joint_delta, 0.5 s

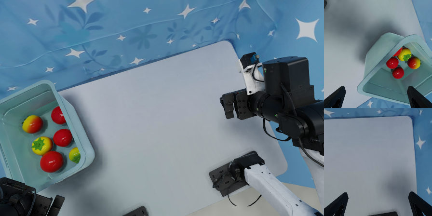R joints -9 57 70 -74 0 0, 217 -264 244, 48 -7 -87, -15 -99 0, 94. L joints 23 73 84 -90 0 -112, 203 315 244, 20 8 -98, 69 69 20, 94. Camera 149 4 754, 24 -11 -96, -42 -91 0

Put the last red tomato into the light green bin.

done
